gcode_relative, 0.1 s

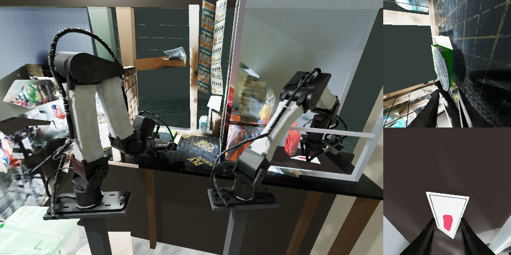R 207 -616 16, 2 3 -100, -95 32 -1, 43. L 301 70 43, 89 -21 -42, -40 11 -91, 33. Camera -415 -2 407, 92 -12 -37, -11 -99 5

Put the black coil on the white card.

T1 G91 G1 X0.0 Y0.0 Z0.0 A0.0 B0.0 C0.0 S40.8
